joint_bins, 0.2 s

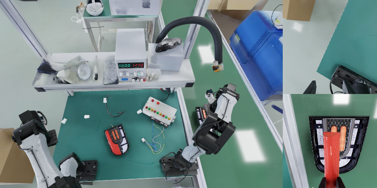R joints -39 93 74 -65 -1 -39, 246 -477 130, 10 -6 -99, -1 -100 6, 16. L joints 35 52 56 -83 -13 14, 96 395 181, 2 30 -95, 39 -88 -27, 39. Camera -111 -50 945, 53 -3 -85, -5 -100 1

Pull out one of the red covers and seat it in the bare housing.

120 142 137 134 130 122 0 127 128 128 128 128 127 107
